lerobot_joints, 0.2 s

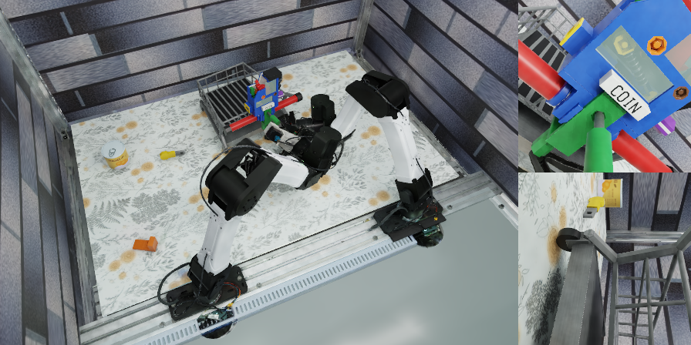R joints 18 127 49 67 -54 -97, 393 -29 65, 28 95 -11, 6 10 99, 38. L joints -69 110 61 28 -75 -66, 310 -35 174, 99 13 -9, 15 -68 72, 22. Camera -344 303 955, 55 -22 -81, -38 -92 0
{"right_j1.pos": 18.4, "right_j2.pos": 127.0, "right_j3.pos": 49.5, "right_j4.pos": 67.2, "right_j5.pos": -54.4, "right_j6.pos": -97.2, "right_grip.pos": 40, "left_j1.pos": -68.5, "left_j2.pos": 110.2, "left_j3.pos": 61.5, "left_j4.pos": 28.1, "left_j5.pos": -75.0, "left_j6.pos": -66.4, "left_grip.pos": 23}

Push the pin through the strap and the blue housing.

{"right_j1.pos": 18.4, "right_j2.pos": 127.0, "right_j3.pos": 49.5, "right_j4.pos": 67.2, "right_j5.pos": -54.4, "right_j6.pos": -97.2, "right_grip.pos": 41, "left_j1.pos": -68.6, "left_j2.pos": 110.2, "left_j3.pos": 61.1, "left_j4.pos": 28.1, "left_j5.pos": -75.0, "left_j6.pos": -66.4, "left_grip.pos": 23}
